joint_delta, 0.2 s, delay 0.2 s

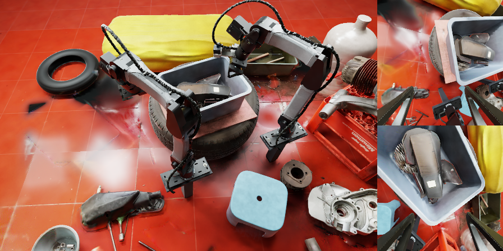R joints 30 86 93 -75 0 -29, 287 -88 479, 33 18 -93, 82 -54 19, 93. L joints 28 86 95 -86 26 33, 285 317 492, 38 -29 -88, -19 -95 23, 92. Camera -410 397 1207, 54 -21 -82, -39 -92 -1

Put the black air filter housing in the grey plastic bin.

done
